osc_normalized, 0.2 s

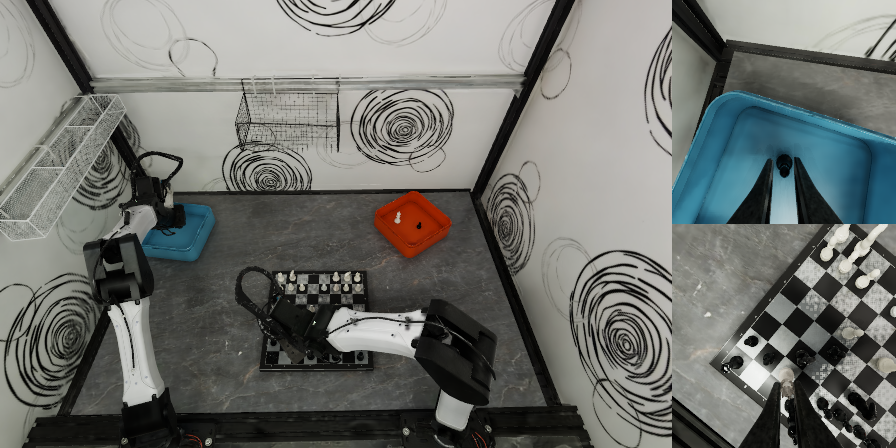R 193 28 67, 33 27 -90, 63 -78 -1, 13. L 608 442 41, 58 9 -81, 15 -99 0, 22. Camera -135 -55 896, 64 -2 -77, -2 -100 0

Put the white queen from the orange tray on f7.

[-0.003, -0.001, -0.001, 0.000, 0.000, 0.000, 0.80, -0.001, -0.001, -0.002, 0.000, 0.000, 0.000, 0.55]
